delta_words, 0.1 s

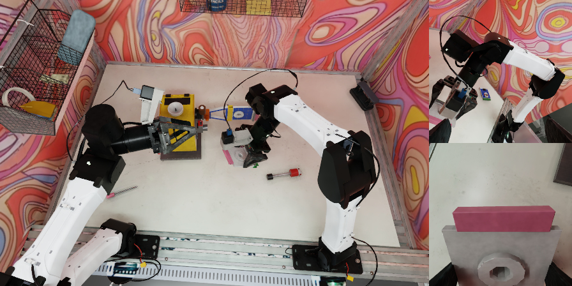R 85 743 361, -44 85 -28, -31 15 94, 77. L -63 517 323, 96 5 26, 21 -74 -64, 91. Camera 853, 0 88 48, 100 0 0

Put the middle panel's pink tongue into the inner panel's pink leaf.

R left 28 up 45 near 27 tipnear 5 cw 3 tipleft 6 close 41 L down 22 near 2 tipaway 11 tipleft 1 open 1
